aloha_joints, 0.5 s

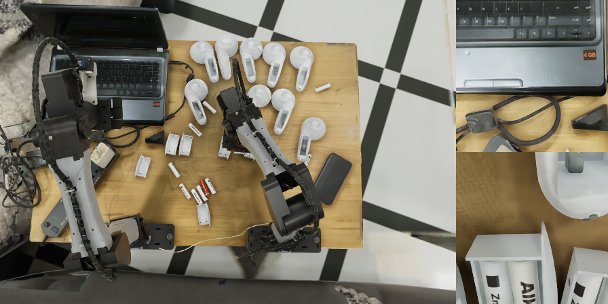R joints 26 97 61 -55 0 31, 252 -80 38, -2 0 -100, -10 -99 1, 17. L joints 13 77 99 -84 5 12, 277 248 306, 48 2 -88, -1 -100 -2, 93. Camera -17 -50 1263, 20 1 -98, 2 -100 0
[0.221, 1.345, 1.727, -1.461, 0.088, 0.213, 1.00, 0.445, 1.687, 1.057, -0.960, -0.003, 0.545, 0.18]

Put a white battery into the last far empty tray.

[0.221, 1.345, 1.727, -1.461, 0.088, 0.213, 1.00, 0.782, 1.428, 0.969, -0.970, 0.073, 0.623, 0.19]
